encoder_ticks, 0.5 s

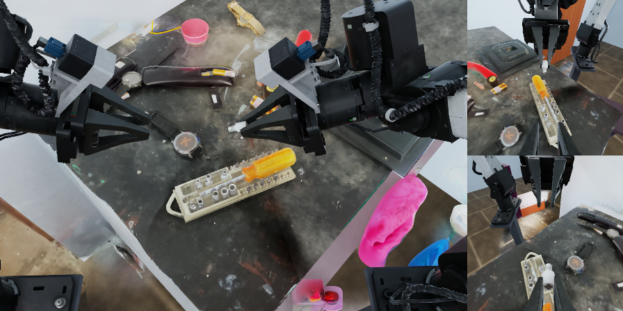R joints 31 75 33 2 -55 -32, 193 -36 161, -4 93 -36, 100 3 -3, 11. L joints -14 65 32 -20 66 47, 186 104 175, 1 -95 -32, -100 -3 6, 20. Camera -85 -1 569, 50 -3 -87, -3 -100 2
2397,2903,2429,2073,1420,1681,11,1885,2789,2413,1820,2802,2582,20

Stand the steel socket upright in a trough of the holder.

2378,2931,2286,2596,1347,1959,0,1720,2918,2245,2649,2708,2079,20
